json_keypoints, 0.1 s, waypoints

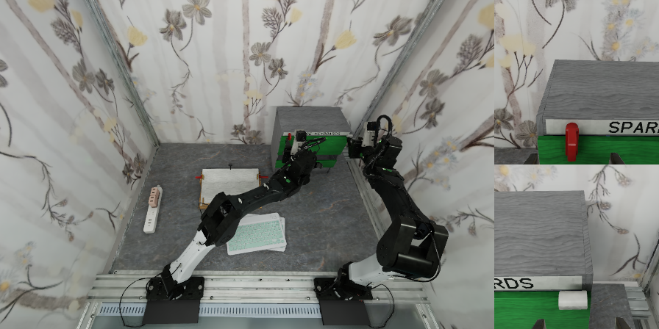R 488 -389 308, 97 3 -25, 3 -100 0, 41. L 467 -131 314, 100 0 1, 0 -100 3, 43. Camera -107 61 878, 63 -1 -78, 0 -100 2
{"right": {"points": [371.8, -392.3, 338.4, 486.8, -357.9, 307.9, 488.8, -419.2, 307.7]}, "left": {"points": [347.5, -131.8, 313.4, 467.6, -162.9, 314.9, 467.3, -99.6, 313.4]}}

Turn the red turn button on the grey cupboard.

{"right": {"points": [392.4, -389.4, 334.4, 507.5, -355.3, 304.2, 509.4, -416.2, 304.2]}, "left": {"points": [377.4, -134.9, 293.1, 498.2, -159.0, 293.4, 496.5, -103.5, 293.0]}}
